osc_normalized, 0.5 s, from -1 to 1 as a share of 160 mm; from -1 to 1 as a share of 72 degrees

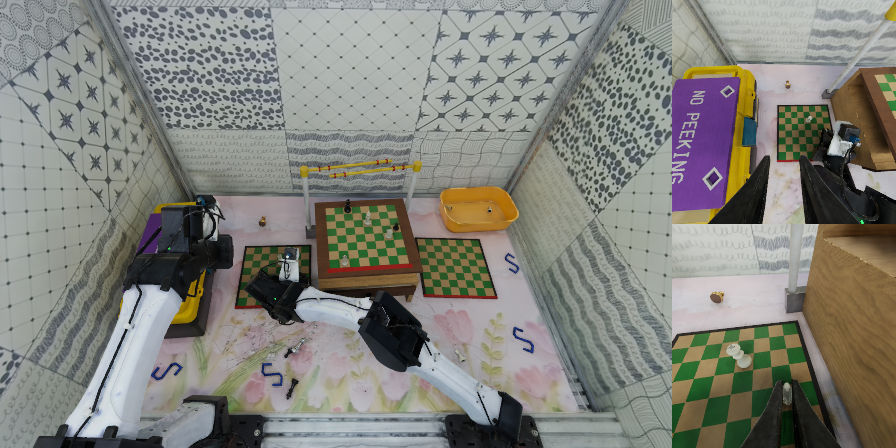R 400 159 37, 86 -10 -50, -11 -99 0, 8. L 331 304 271, 71 -1 -71, -1 -100 0, 29. Camera -99 49 879, 63 -1 -78, 0 -100 1

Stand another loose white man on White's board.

[-0.001, 0.003, -0.005, 0.000, -0.004, -0.001, 0.16, 0.000, 0.000, 0.000, 0.000, 0.000, 0.000, 0.29]
